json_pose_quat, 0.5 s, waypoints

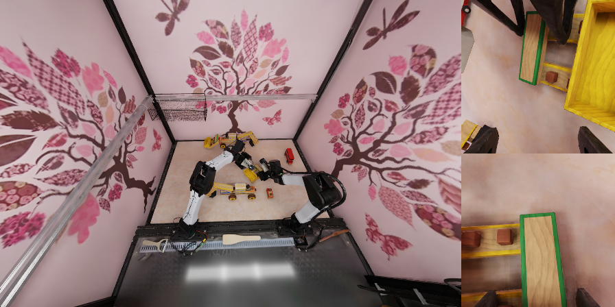R 369 -176 32, 61 32 -72, 48 -88 1, 64. L 411 -71 100, 19 -61 -77, -53 59 -61, 65. Camera -140 80 871, 64 -3 -77, -4 -100 0
{"right": {"position": [0.369, -0.176, 0.032], "rotation": [0.086, -0.899, -0.232, -0.362], "gripper": 0.064}, "left": {"position": [0.411, -0.071, 0.100], "rotation": [0.006, 0.297, -0.891, 0.342], "gripper": 0.065}}

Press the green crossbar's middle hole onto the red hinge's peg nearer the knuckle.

{"right": {"position": [0.374, -0.175, 0.035], "rotation": [0.081, -0.898, -0.228, -0.367]}, "left": {"rotation": [0.005, 0.296, -0.891, 0.343], "gripper": 0.064}}
